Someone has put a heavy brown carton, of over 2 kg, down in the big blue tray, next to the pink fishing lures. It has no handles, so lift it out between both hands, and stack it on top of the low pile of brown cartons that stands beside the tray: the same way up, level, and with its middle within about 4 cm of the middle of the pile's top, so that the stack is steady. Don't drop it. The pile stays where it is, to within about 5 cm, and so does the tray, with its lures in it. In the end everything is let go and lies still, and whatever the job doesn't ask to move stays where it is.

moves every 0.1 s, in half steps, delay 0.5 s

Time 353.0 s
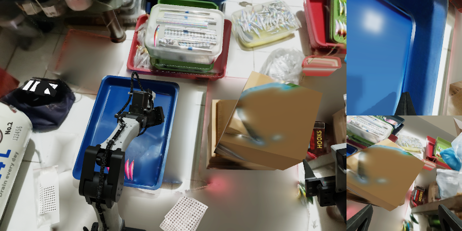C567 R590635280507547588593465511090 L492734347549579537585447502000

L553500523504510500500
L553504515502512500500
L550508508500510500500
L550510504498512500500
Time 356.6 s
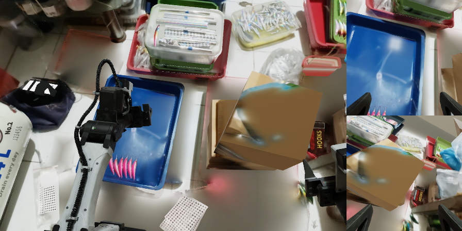C567 R590635280507547588593465511090 L471683331525578558596475492094

hold
hold
hold
hold
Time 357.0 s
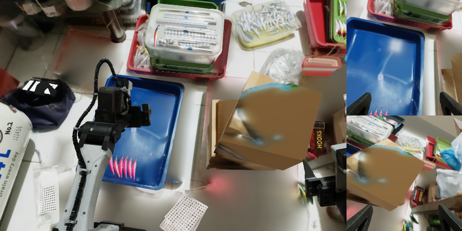C567 R590635280507547588593465511090 L471682331525577559597476491094

hold
hold
hold
hold
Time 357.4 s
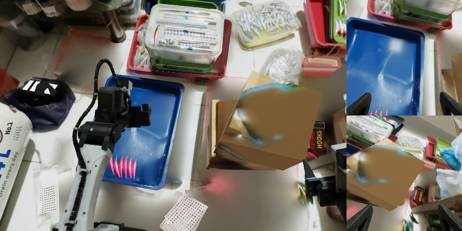C567 R590635280507547588593465511090 L471682331525577559597476491094

hold
hold
hold
hold
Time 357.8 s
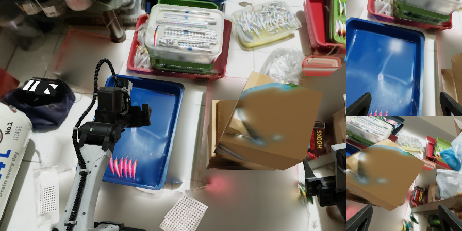C567 R590635280507547588593465511090 L471682331525577559597476491094

hold
hold
hold
hold
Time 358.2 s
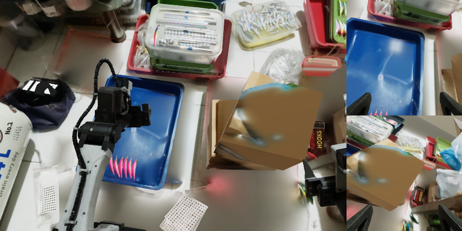C567 R590635280507547588593465511090 L471681331525577559597476491094

done
